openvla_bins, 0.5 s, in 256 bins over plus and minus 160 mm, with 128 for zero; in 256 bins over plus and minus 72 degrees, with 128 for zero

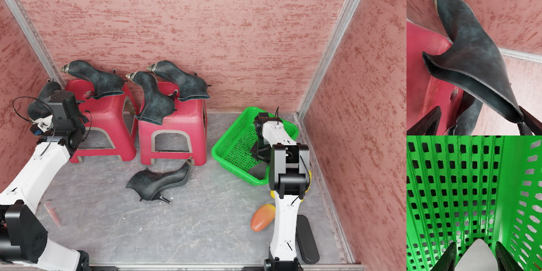R 262 114 1026, 17 62 77, 82 35 -46, 44. L -466 -107 803, -54 -48 69, -25 -69 -68, 89. Camera 891, 1 -63 -78

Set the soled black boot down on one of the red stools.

128 127 128 128 128 128 119 137 132 112 123 126 130 240
